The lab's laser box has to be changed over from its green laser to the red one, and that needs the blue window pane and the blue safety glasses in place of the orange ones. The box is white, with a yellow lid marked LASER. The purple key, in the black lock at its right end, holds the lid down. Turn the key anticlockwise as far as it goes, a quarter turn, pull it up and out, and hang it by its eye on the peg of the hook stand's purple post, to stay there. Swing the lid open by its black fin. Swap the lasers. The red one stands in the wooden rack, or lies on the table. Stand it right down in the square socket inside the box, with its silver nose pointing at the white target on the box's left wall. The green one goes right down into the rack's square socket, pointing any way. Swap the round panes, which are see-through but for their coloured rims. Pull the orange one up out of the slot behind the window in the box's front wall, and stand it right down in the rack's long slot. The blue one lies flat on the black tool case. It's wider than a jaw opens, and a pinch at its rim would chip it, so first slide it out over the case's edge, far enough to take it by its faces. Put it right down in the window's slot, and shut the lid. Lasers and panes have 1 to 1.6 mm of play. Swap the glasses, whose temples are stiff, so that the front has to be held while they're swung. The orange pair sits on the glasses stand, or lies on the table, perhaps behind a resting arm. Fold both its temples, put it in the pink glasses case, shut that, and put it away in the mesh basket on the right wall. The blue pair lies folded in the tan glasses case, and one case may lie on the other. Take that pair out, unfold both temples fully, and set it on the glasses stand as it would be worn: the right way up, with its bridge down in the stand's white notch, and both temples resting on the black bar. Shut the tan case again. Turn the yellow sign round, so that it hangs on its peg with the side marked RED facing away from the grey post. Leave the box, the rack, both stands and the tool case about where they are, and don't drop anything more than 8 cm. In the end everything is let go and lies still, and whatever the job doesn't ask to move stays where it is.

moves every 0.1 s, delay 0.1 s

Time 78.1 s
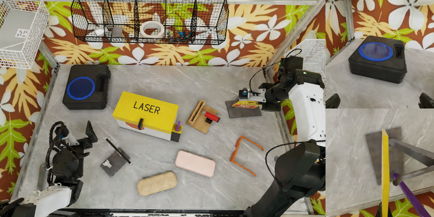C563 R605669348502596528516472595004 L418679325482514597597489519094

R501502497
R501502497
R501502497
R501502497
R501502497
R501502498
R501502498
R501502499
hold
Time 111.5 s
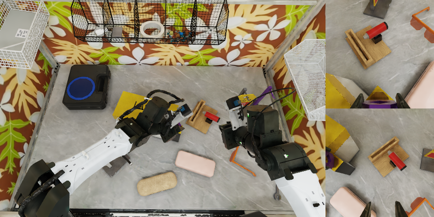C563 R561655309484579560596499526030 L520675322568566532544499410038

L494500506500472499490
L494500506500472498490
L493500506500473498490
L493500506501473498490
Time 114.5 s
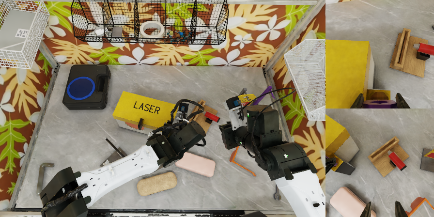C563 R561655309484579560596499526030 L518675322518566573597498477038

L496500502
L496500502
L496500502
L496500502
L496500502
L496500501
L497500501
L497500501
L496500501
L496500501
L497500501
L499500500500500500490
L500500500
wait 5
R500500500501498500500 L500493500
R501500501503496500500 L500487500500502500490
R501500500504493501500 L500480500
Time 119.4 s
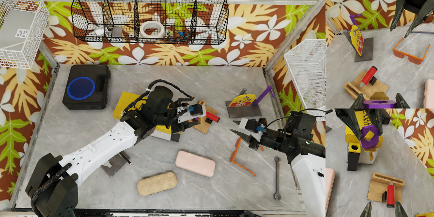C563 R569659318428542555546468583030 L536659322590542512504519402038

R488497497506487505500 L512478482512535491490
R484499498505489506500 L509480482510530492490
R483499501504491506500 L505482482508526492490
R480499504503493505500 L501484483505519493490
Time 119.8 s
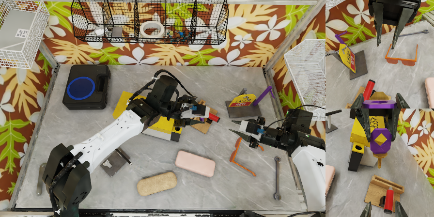C563 R567660319422538550537463585030 L541656321591539491479528406038

R479502505501495505500 L500484486503514493490
R479505505499497505500 L499484489502511493490
R482506504497499505500 L499482491502509492490
R485504504497500505500 L500482493502508492490
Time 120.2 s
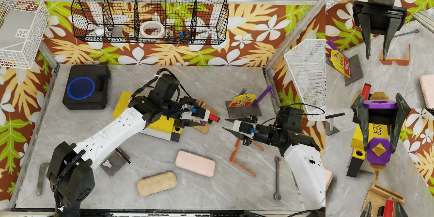C563 R561660322420536548533460585030 L541657319591540485473529408038

R490502503497500504500 L500482493502507492490
R491502502497500503500 L500482493502507492490
R491502502497500502500 L500482494502507492490
R489504501496500502500 L500482494503507492490
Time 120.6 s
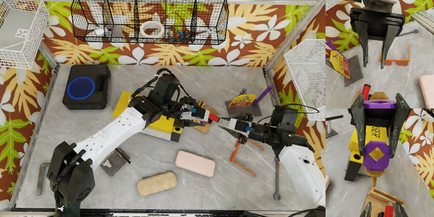C563 R559661323420534549534460585030 L541657319591539485472529408038

R489505501496500502500 L500482494503507493490
R491505500496500502500 L500483494502507493490
R494504499497500502500 L500482494502506493490
R496504498497500502500 L500482494502506492490
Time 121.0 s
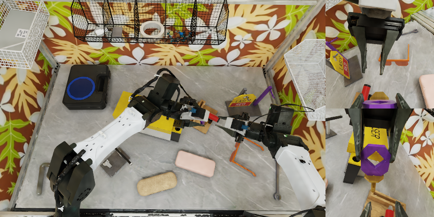C563 R557661325420534549534460585030 L541657319591540485472529408038

R496504497496499502500 L500482494502506492490
R496503497496499502500 L500482494502506492490
R496503496496499502500 L500483494502506492490
R496503496496499502500 L500483494502506492490
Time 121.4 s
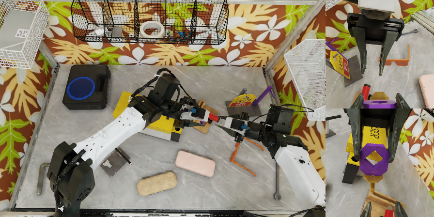C563 R557661325420534549535460585030 L541657319591539485472529409038

R496503497496499502500 L499484494502506493490
R496503497496499502500 L499486494502506494490
R496503496496499502500 L499486494501505494490
R496503496496499502500 L499487494501505494490
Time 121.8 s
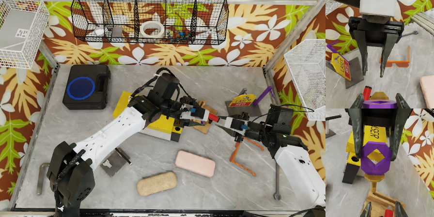C563 R557661325420534549535460585030 L541656319591538484472530409038

R496503497496499502500 L499487494501505495490
R496503497496499502500 L499487494501505495490
R496503496496499502500 L499487494501505495490
R496503497496499502500 L499487494501505495490
R496503497496499502500 L499487494501505495490
R496503497496499502500 L499487494501505495490
R496503497496499502500 L499487494501505495490
R496503496496499502500 L499487494501505495490
R496503497497499502500 L499488495501504495490
R497503497497499502500 L500489496502503496490
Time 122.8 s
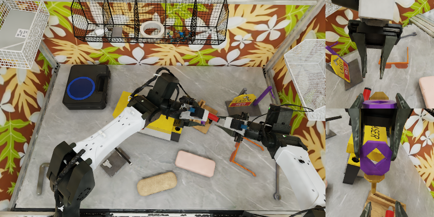C563 R556661325420534549535461585030 L541655319591536482470530409038

R498503497497499502500 L500490497502502497490
R498503497 L500492498502501498490
R498503497 L500492498
R498503497 L500493499
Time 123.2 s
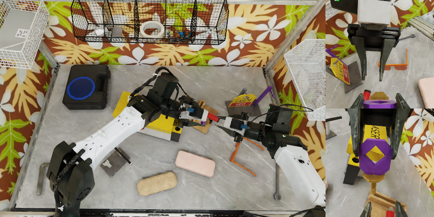C563 R556661325420534548535461585030 L541654318592535481469531410038

R498503497 L500493499
R498503497 L500493499
R498503497 L500492499
R498503497 L500492499
R498502498 L500493499
R499500498 L500493499
L500493499
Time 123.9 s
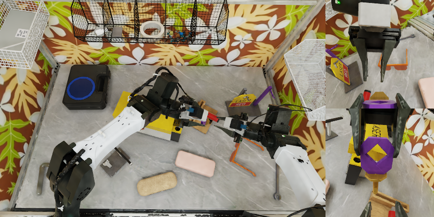C563 R556662324419535548535463586030 L541654318592535481469531410038

L500493499
L500493499
L500493498
L499494498
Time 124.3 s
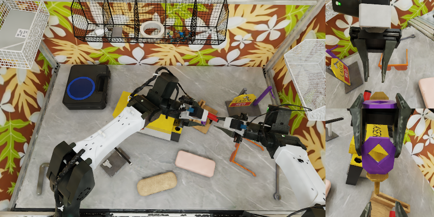C563 R556663324419535547535464587030 L541654318592535481469531410038

L499495498
L499495498
L499495498
L499496498
L499495498
L499495498
L499496498
L499496498
L499496498
L499496498
L499496498
L499496498
L499496498
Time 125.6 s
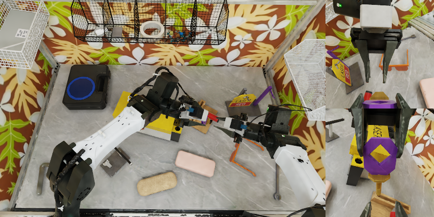C563 R556662324418534547535464587030 L542654318592534481469532410038

L499497498
hold
L500502499
L500504499
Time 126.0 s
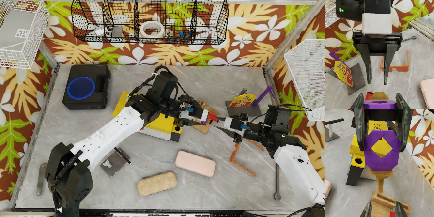C563 R556662324418534547534464587030 L541652318592534481470533411038

L500504499
L500504499
L500504499
L500504499
L500503499
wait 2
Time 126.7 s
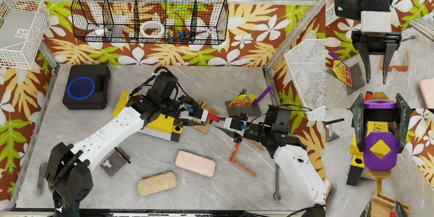C563 R556662324418534547535464587030 L541652318592534481470533411038

R495500499499500501500
R490501498497499503500
R485502500497499503500
R483505501497499503500
R485506503498500503500
R489506505
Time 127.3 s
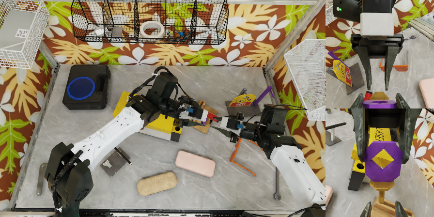C563 R551663324417533545533466588030 L541653318592534481469532410038

R491507506
R492507507
R492510507498502499500
R492511507497503499500
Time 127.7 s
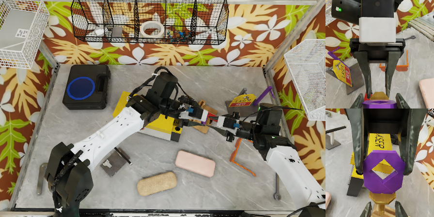C563 R548662325416531544533466588030 L541653318592534481469532410038

R495510505497503499500
R498509504498503499500
R500508503498503499500
R500508502498502499500
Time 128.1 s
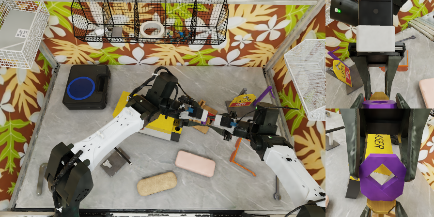C563 R547663326416531544534466588030 L541653318592534481469532410038

R500508502498502499500
R500508502498502499500
R500508502498502499500
R500508502498502499500
R500508502498502499500
R500508502498502499500
R499507501
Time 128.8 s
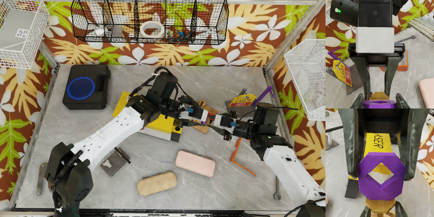C563 R547664326416531545535466588030 L541653318592534481469532410038

R499505501
R499502500
hold
R500501500500500500470
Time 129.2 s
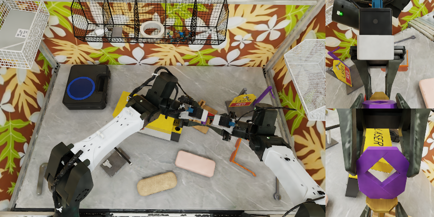C563 R547665326417532546535467588030 L541653318592534481469532410038

R500501500500500500470
R500501500500500500489
R500500500499500500494
R500500500499500500494
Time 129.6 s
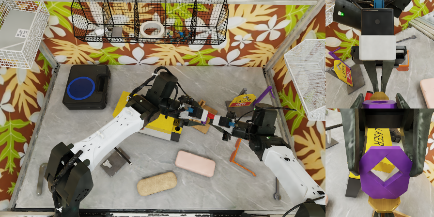C563 R547665326417532545535467588007 L541652318592534481470533411038

R500500500499500500494
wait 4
L500501500499501500520
L500500500499501500520
L500500500500501500518
R500497502
R500496502
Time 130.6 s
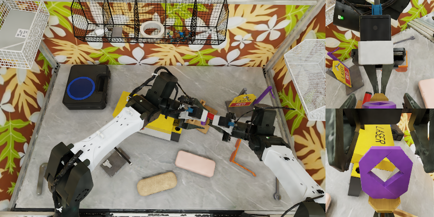C563 R547666326417534545535470589007 L541652317592534480469532411056

R500495502
R500495502 L492498503
R500495502 L484494505
R500495502 L471492505499495499500
R500495502 L460490505498491499500
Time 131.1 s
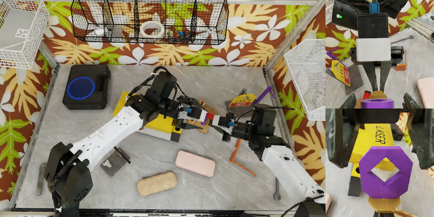C563 R547666326417534545535470589007 L539652318592534480469532411056

R509498500503505501494 L460495499497485498500
R518501498504509502494 L467498498496480497500
R531505494504516503494 L474504498496476497500
R540505492505521503494 L477505503496473497500
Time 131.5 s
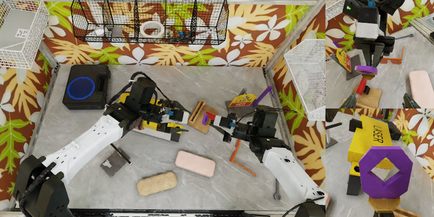C563 R550667325419532548540470587007 L525652314594533490480528406056

R530500495505516502494 L486501511498478497500
R530499498506517503494 L485499512498477496500
R535501499507519503494 L483501510498475496500
R529503497505516503494 L485504507497480497500
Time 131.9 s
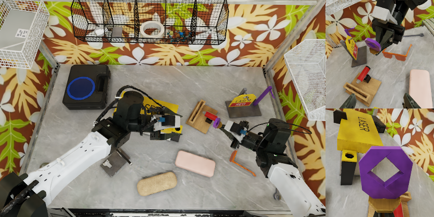C563 R561670322428529563556470577007 L519654313594532507499524403056

R533500501506518502494 L483501508498478497500
R536499503507520502494 L482500507498476496500
R528500501506516502494 L485504505497480497500
R533501503506518502494 L483503504497478497500
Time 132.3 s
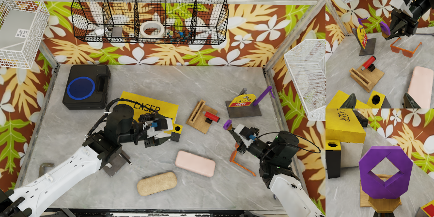C563 R572673320441526576571472565007 L512656311592532523517520404056

R536499506507519502494 L480502507497475496500
R531500504506516501494 L483505505497479497500
R534503507505518502494 L481504505497478497500
R537503509506520502494 L479504506497475497500
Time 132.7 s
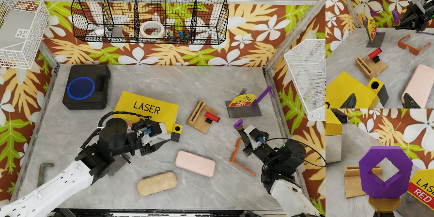C563 R582674320454522586582472551007 L506658310587532537534516407056

R531503507505517501494 L481505505497479497500
R535503509506519501494 L479504505497478497500
R538499512507521501494 L476505506496475497500
R533500510506518501494 L479506504497478497500
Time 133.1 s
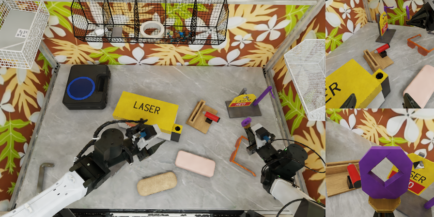C563 R591677321468520593590474536007 L501659308580533551549513414056

R537500511506520501494 L477507503496477497500
R540497514507521501494 L474509504495475498500
R536498512506519500494 L476510504495478498500
R538495515507520500494 L473512503495476498500
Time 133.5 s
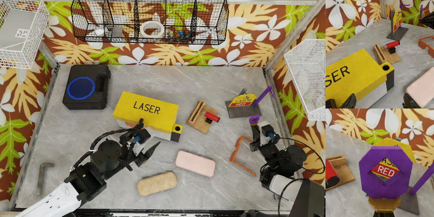C563 R601683324486520597596479518007 L494660306570533564565508424056

R540490518509520499494 L469515502494473499500
R543491522509522499494 L465517498493470499500
R544493522508522500494 L462516498492468498500
R544492522508523500494 L459517499492466498500
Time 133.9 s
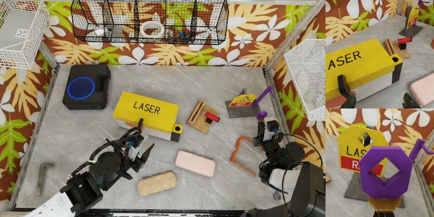C563 R612685329503518598598481500007 L488662303556535575579503439056

R541491521508521500494 L460518500493467499500
R531491514507517499494 L466517501494473500500
R524491512507514499494 L471515502496477501500
R520491511506512499494 L475512502497481501500
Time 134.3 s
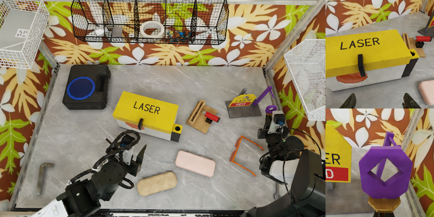C563 R620686334518516597597482485007 L481664302541539582590499456056

R518492512506511499494 L480510501498484501500
R514491508505509499494 L483507502499488501500
R509491507505506498494 L487505502500490501500
R506491507504504498494 L490503503501492501500
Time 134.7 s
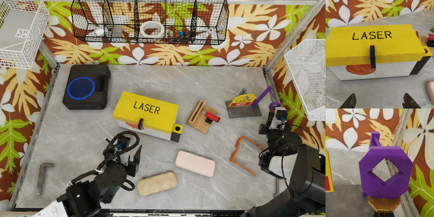C563 R624687337525514596596483477007 L477666301532542585594498465056

R504492508504503498494 L492503503501494501500
R502493508503503498494 L493502503501495501500
R502495507502503499494 L494502502501495501500
R502496507502503499494 L494503502501495501500
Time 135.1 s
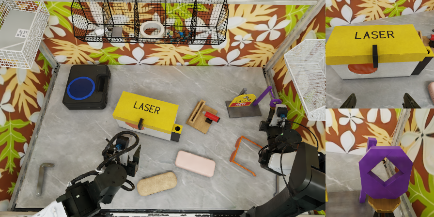C563 R625685340527512596595483476007 L476666301531542585594498467056

R502498505502503499494 L494503503501495501500
R502499502 L494502503501495501500
R502499500 L494502503501495501500
R503496499 L494503503501495501500
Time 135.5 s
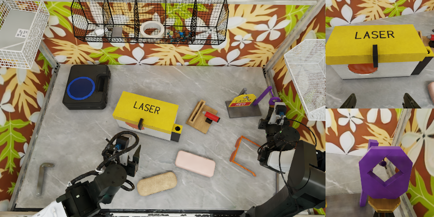C563 R625685342527512595595483475007 L476666301531542585594497467056

R502496499 L494502503501495501500
R502496499 L494502503501495501500
R502496499 L494502503501495501500
R502496499 L494502503501495501500
R502496499 L494502503501495501500
R502496499 L495502502501496501500
R501496500 L496503502501497501500
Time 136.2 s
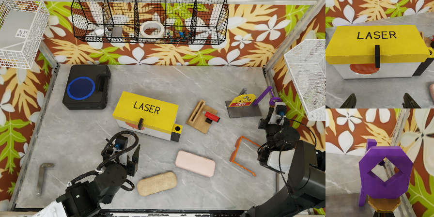C563 R625685342529512595595483474007 L475666301529541586595498469056

R500497500 L498503501
R500497500 L499504500
R500497500 L500503500
R500496500 L500504500
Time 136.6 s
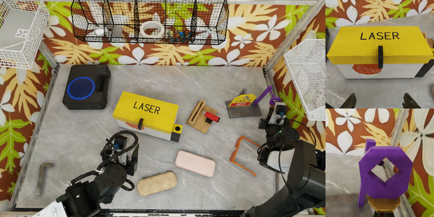C563 R625685342529512595595483473007 L474666302528541587596498471056

R500496500 L501503500
R500496500 L501503500
R500496499 L501503500
R500496500 L501503500
R500497500 L501503500
R500497499 L501503500
R500497499 L500502500
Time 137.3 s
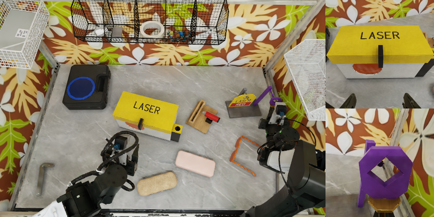C563 R625685342529511595595482473007 L474667302527541587596499471056

R500498499 L500501501
R500498499
R500498499
hold
